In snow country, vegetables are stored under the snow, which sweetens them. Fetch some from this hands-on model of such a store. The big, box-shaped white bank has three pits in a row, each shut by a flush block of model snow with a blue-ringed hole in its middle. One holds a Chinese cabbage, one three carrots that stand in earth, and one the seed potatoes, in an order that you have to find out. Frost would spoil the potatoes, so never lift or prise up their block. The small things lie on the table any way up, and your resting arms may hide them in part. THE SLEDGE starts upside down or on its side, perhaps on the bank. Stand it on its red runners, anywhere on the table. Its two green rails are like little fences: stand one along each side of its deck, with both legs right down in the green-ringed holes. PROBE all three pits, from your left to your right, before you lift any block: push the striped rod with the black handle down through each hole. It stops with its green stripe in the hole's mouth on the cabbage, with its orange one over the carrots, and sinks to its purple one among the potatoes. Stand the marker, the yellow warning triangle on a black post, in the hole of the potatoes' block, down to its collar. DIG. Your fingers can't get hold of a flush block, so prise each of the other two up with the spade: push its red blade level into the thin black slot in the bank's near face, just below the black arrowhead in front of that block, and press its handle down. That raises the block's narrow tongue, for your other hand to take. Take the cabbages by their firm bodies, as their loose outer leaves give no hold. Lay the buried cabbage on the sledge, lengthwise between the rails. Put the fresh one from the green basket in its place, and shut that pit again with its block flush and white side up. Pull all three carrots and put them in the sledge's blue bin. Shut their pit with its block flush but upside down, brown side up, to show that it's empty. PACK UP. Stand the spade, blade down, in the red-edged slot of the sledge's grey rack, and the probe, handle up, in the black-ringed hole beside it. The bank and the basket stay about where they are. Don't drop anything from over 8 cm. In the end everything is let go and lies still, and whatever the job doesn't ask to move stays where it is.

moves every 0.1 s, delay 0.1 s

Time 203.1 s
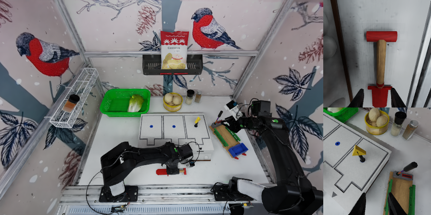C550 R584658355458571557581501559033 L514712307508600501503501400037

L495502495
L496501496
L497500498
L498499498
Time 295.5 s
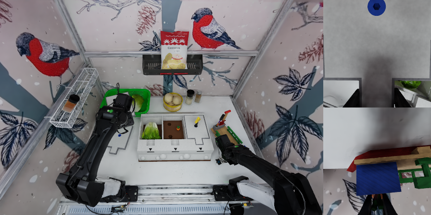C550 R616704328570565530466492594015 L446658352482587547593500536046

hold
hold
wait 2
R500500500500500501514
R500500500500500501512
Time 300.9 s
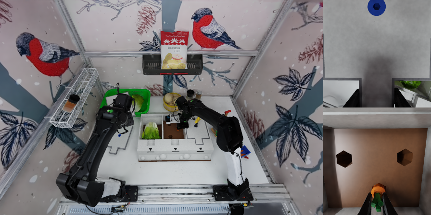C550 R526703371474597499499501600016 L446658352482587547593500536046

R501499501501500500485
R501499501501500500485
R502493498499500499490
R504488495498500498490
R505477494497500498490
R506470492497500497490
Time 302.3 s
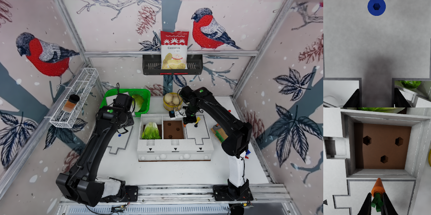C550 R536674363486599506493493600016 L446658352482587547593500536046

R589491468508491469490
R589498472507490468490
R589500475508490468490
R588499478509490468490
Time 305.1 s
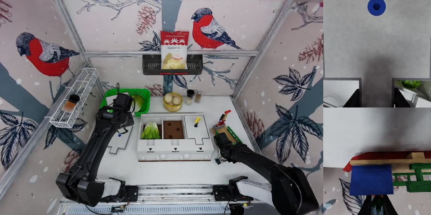C550 R615704330569566529463499593016 L446658352482587547593500536046

R503497499
hold
hold
hold
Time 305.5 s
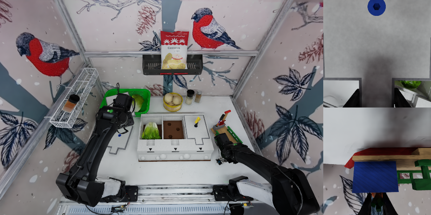C550 R616703330571564529463499593016 L446658352482587547593500536046

hold
R499501500499500500514 L512501495498511495490
R499501500499500500512 L524501489496521491490
R501493494496500500510 L537500479496533486490
R502486489493501500500 L544498470497541482490
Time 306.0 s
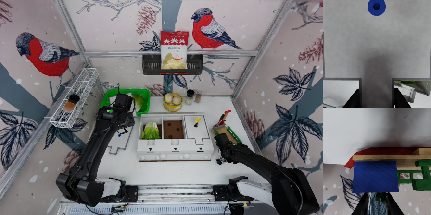C550 R616704329571564529463500593027 L451658351493589546597495523046

R497472489491500503500 L546496463498545480490
R491461491491498507500 L548495462499546479490
R473453495490494518500 L549496462499547479490
R458451495488491528500 L549497461499547478490
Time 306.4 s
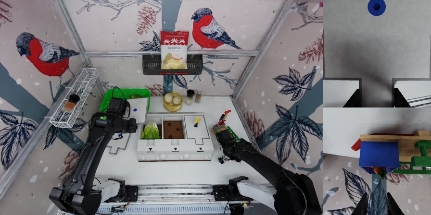C550 R615694329570567527462502593027 L460658342522588542598481490045

R442453497489485537505 L548496460500547477490
R433458496490482542505 L547495459501546476490
R430463492491479544507 L547494458502546475490
R427464492494477545500 L546493457503546473490
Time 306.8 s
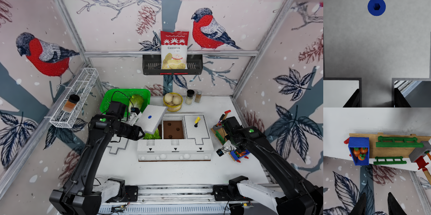C550 R601676333542585533452490587033 L472659333551583524581464454045

R426463491496476545505 L545494458503545472490
R425461491499476546500 L545496460503545471490
R425458491501476546505 L546502464501543472490
R425455492502475546500 L546506466500541472490
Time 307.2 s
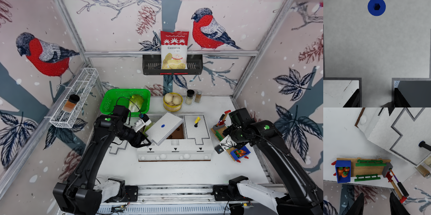C550 R581662333493593537442466574039 L484662323572569496544451425045

R426453494504475546505 L543512472498534476490
R427451496506474546500 L539515477496527480490
R430459501507476542500 L531513483495518485490
R433464505508477538500 L524509486494511488490
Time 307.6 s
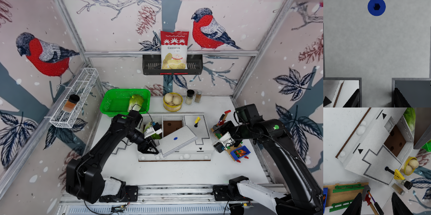C550 R565654331458584534445446563044 L493670317574561473516444419046

R442481509507483528500 L516500490495506489490
R450497510504488520500 L511494492496503490490
R460507506501492513500 L509490493496502490490
R468508504499495509500 L508490492495502491490
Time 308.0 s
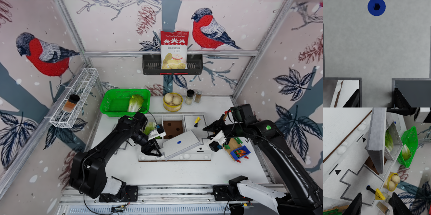C550 R552653333437572530449432553044 L496673316574559469510444418046

R477501502499496508500 L508490491495502491490
R484495502500498507500 L507490491495502491490
R489493502500499506500 L507490492495502492490
R490493501500498506500 L505491494495501494490
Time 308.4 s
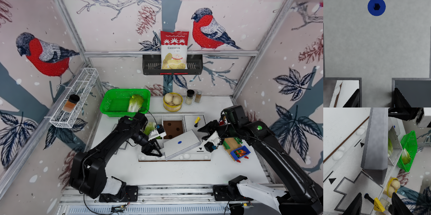C550 R547655334434570528449431552044 L497673315576556467507443418046

R491494500500498505500 L504493495496501496490
R491494499500498505500 L502495497497500497490
R492495499499498505500 L501497498
R493496498499498504500
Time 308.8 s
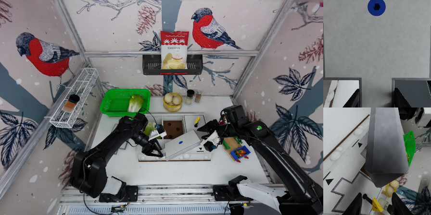C550 R546654334433569529450430552044 L498671314578552465504440420046

R496498498499499503500
R498499499
hold
hold
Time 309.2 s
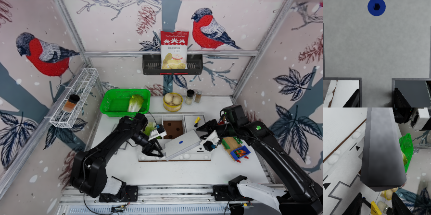C550 R545654334431567527452429552044 L499671314578551465503440420046

hold
hold
R495503505501501500500
R489507510502503500500
R485512511502503500500
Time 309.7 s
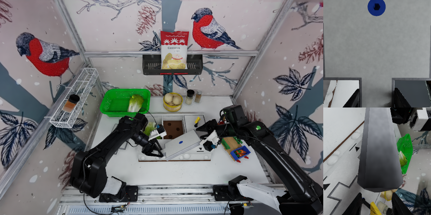C550 R544654334430566527452429552044 L499671314578551465503440420046

R485515512501503499500
R489514512501503499500
R491511512502503499500
R493512512502503498500
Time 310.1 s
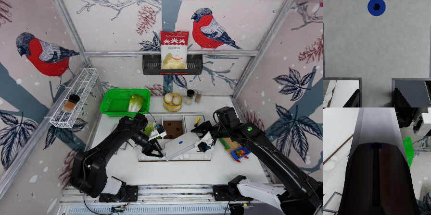C550 R539658334429566524452429552044 L498671314578552464504439421046

R493513511502503497500
R497511511502504497500 L501498500
R500508512502504497500 L501497500
R503505513502505497500 L502497500
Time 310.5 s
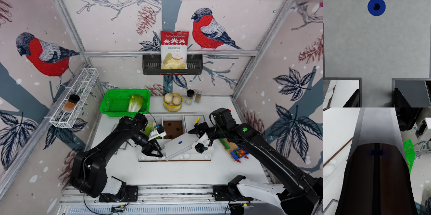C550 R536661334428566522452429552044 L498672314577553465506439421046

R503504512503505497500 L502497500502501498490
R504504512503505497500 L502497499502501498490
R504504512503504497500 L502497499
R504504512503504497500 L502497499
R504504511503504497500 L502497499
